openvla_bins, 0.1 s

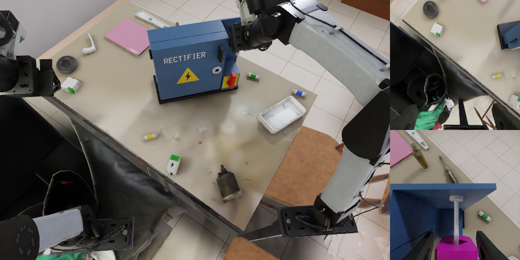R 131 -258 676, -18 -20 96, 97 -21 13, 54. L -333 -91 480, -7 0 100, 100 -6 7, 92. Camera 693, 2 -47 -88

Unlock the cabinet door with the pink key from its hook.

128 128 128 128 128 127 142 128 128 128 128 128 128 255
